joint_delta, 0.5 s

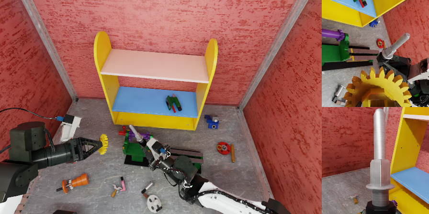R joints 52 75 35 43 0 -8, 261 26 290, 62 78 5, 77 -62 14, 27. L joints -3 51 73 -59 44 -29, 205 175 369, 53 -73 -43, -23 -62 75, 29. Camera -60 -33 882, 66 0 -75, 4 -100 3

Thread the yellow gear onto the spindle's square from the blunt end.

R506509512498499405473 L464501479560511495471
